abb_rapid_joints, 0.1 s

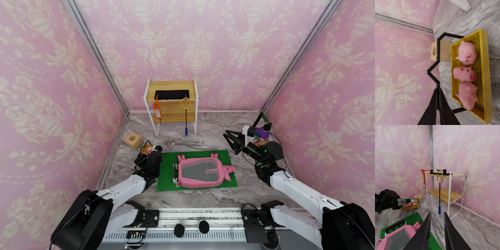R joints 14 66 26 49 -38 6, 308 -125 291, 61 78 12, 79 -62 -1, 25. L joints -22 71 19 9 -57 40, 285 338 108, 69 62 -37, -13 -40 -91, 6. Camera -51 64 797, 63 0 -77, 0 -100 0
T_ROB_R: MoveAbsJ [14.1,65.7,25.5,49.4,-38.1,6.4], vmax, fine, tool0;
T_ROB_R: g_MoveTo 25.1;
T_ROB_L: MoveAbsJ [-22.3,71.1,18.6,9.0,-56.9,39.7], vmax, fine, tool0;
T_ROB_L: g_MoveTo 5.6;

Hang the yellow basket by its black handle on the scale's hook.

T_ROB_R: g_MoveTo 25.2;
T_ROB_L: MoveAbsJ [-20.2,60.5,19.2,10.0,-48.4,54.5], vmax, fine, tool0;
T_ROB_L: g_MoveTo 0.0;
